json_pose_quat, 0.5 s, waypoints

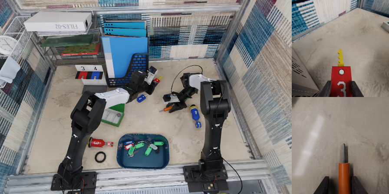R 352 -184 18, -19 61 -77, 96 28 -2, 37. L 491 -104 94, 61 -64 -47, -72 -69 0, 29. Camera -148 -19 889, 56 -3 -83, -6 -100 0
{"right": {"position": [0.352, -0.184, 0.018], "rotation": [0.276, -0.568, -0.750, -0.197], "gripper": 0.037}, "left": {"position": [0.491, -0.104, 0.094], "rotation": [0.203, 0.789, -0.335, 0.473], "gripper": 0.029}}

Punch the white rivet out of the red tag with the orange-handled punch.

{"right": {"position": [0.357, -0.179, 0.017], "rotation": [0.271, -0.567, -0.751, -0.203], "gripper": 0.036}, "left": {"gripper": 0.000}}
